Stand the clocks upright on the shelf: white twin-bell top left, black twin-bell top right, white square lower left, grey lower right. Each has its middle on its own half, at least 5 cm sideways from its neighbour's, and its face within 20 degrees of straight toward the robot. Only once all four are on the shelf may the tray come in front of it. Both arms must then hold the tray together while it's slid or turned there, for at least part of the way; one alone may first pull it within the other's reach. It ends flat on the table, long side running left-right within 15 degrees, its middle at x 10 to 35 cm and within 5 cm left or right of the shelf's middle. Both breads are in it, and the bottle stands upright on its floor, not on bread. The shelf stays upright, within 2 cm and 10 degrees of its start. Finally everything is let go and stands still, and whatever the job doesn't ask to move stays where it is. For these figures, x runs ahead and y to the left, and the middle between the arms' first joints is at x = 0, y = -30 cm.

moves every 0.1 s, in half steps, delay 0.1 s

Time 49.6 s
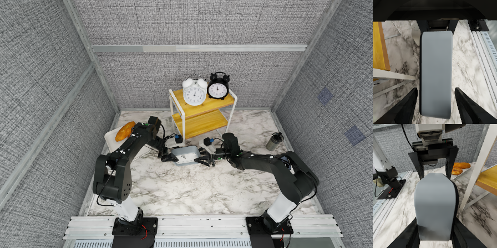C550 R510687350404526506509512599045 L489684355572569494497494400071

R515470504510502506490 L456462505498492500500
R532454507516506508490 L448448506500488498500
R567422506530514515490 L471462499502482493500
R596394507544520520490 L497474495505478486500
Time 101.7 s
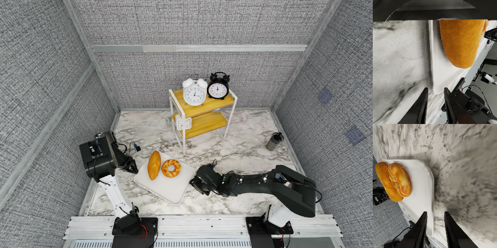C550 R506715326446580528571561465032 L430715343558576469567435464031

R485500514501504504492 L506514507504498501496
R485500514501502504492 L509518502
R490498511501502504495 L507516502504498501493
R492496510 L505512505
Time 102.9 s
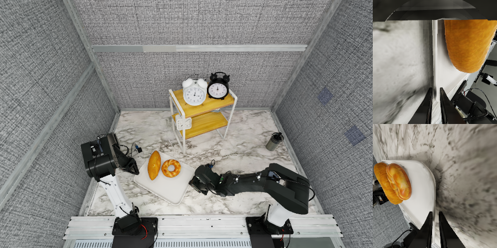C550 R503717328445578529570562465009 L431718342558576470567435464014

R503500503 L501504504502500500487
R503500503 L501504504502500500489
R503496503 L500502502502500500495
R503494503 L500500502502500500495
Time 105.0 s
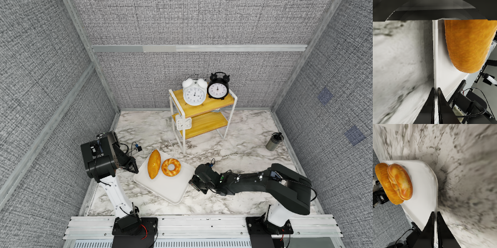C550 R503715329445578530569563464006 L431716343556577471568437463006

R501504498 L503498497
R501504498 L504498499
R502504500 L503498497
R502504500 L503498497
R502504500 L503498497
R502504500 L504498499
R502504500 L503500497
R502504500
R502504500
R504504499 L501500498
R508504498 L500500498
R514504497 L501500496500498498495
R519504495 L502500493
R526504496500496498496 L508500490500496498495
R530504495 L513500485
R534506496500494498496 L516502482498494500495
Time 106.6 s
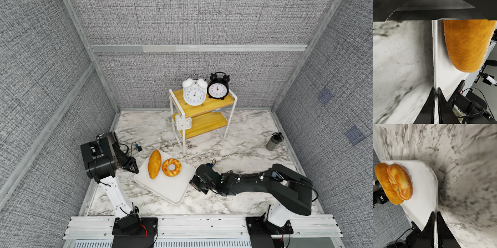C550 R504715328444578530569563465006 L432715342558577472567436463006

R538508495499494496496 L518506479499492502495
R542508496499492496496 L521508478499492502495
R545508497499492496496 L524508480499490502495
R549510498499492496496 L530510478497490503495
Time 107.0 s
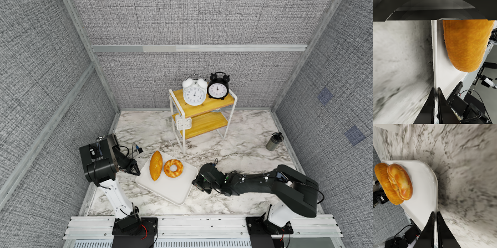C550 R508714328443577528570564468006 L435714339560576474568435466006

R553510497499492496496 L532512478497490505495
R560510500499490494496 L539512474497488505495
R564510501501488494496 L543512473497486505495
R571510503501486494496 L549512472499486504495
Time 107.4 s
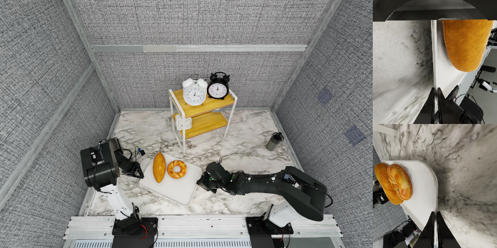C550 R514714328441577524572564471006 L441714335561576477569435470006

R575512504501486494496 L555514470497484505495
R578512506501486494496 L557516472497484505495
R576512508501484494496 L557516474497484505495
R575510511501486494496 L556516476499484504495
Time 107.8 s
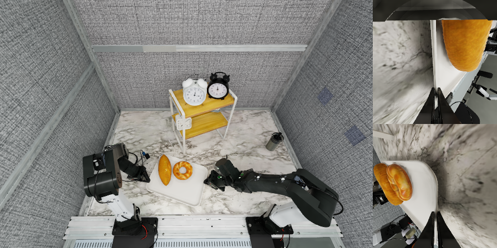C550 R524715328440577519574563477006 L451713329563576482572435476006

R573510511502486493496 L554518479499484504495
R571508514503486495496 L552518483499484504494
R570508516503486495496 L551518490501484504494
R567508521505486495496 L550518494501484506494
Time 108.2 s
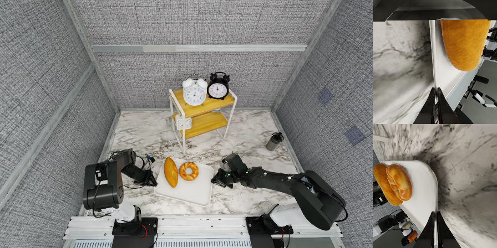C550 R533715330438577513575563482006 L461713324565575486573434482006

R565506521505488495496 L549520496501484506494
R560504527507488494496 L544520504502484508494
R557504531507488494496 L541522509504484507494
R552502535509488494496 L536522512504484507494
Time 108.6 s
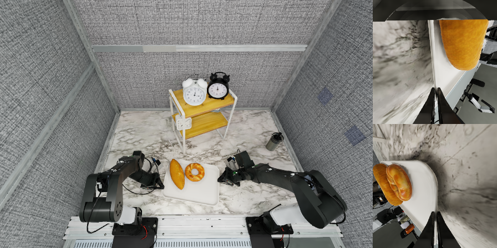C550 R542715331437577507576564486006 L470713321566574489573433487006

R548502536509488494496 L534522514506484507494
R545500534511490493496 L530520515506486509494
R543500535511492493496 L529520518506486509494
R541500535511492493496 L526520521506486509494
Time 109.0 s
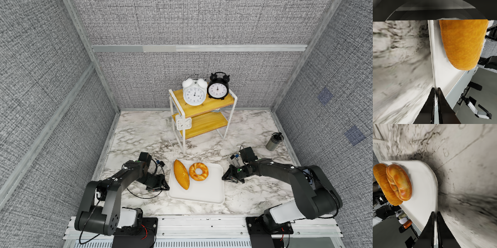C550 R548715333436577503576564490006 L476713319567574492574433492006

R538500538511492495496 L524522523508486508494
R536502539511492495496 L522522523508486508494
R536502539511492495496 L522522523508486508494
R533502535511494495496 L518520524508488508494
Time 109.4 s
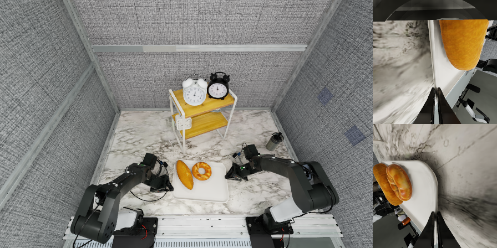C550 R552715335436577500577564492006 L481713318567574494574433495006

R531500534513494495496 L516520525508488508494
R524502531513496495496 L510520524508488508494
R520502532513496495496 L506520525510490508494
R516502531514498497496 L500520527510490508494
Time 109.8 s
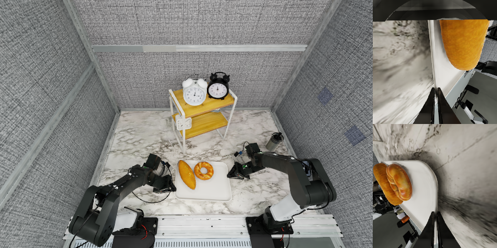C550 R555715336436577498577563494006 L484713318567574494574433497006

R515502529514498497496 L498520527510490508494
R513502528514500497496 L496520528511492510494
R513502528514500497496 L496520528511492510494
R513502528514500497496 L496520528511492510494
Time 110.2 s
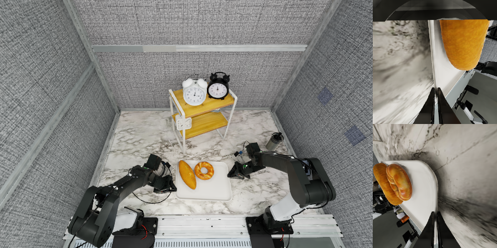C550 R556715336436577498577563495006 L485713318567574495574433497006

R511500528514500497496 L494518526510492508494
R508500525511500495496 L494516524508492508494
R507500521509500496496 L493514522506494509494
R506498517507500496496 L494510516504494507494
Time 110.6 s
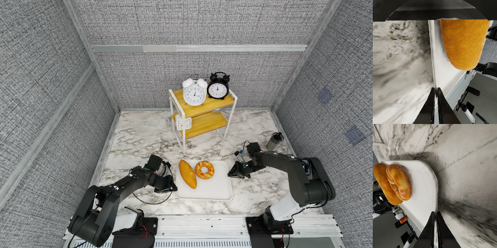C550 R556716338437577500577563497006 L486714319567574497574433496006

R505500511 L492508510504496507494
R503500505 L491506506501496506494
R504502501 L492506502
R504502499 L492506500
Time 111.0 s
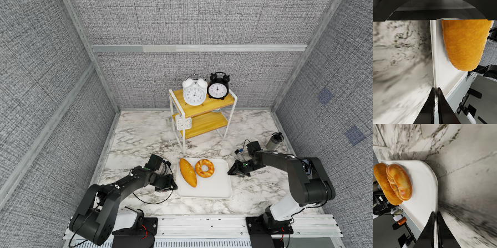C550 R556715340437578502578563499006 L486714321566575500575434496006

R504502499 L491504498
R504502499 L491504498
R504502499 L491504498
R504502499 L491504498
R503502497 L491504498
R503502497 L491504498
R503502497 L491504498
R503502497 L491506498
R503502497 L491506498
R501504496 L493510498
R499506496 L496514499
R497506495 L498518499
R496506493 L500522498
R496500493498500499517 L497518497
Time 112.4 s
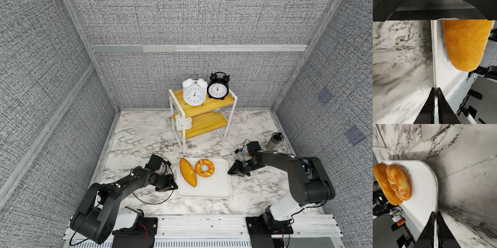C550 R557716341438578503578562499006 L486715322566575501575434496006

R494496491496500501517 L497514497
R497486488495500503516 L497506497499500502518
R493474479492498508500 L500494500500502500518
R506454474490498511500 L496482501501502496515
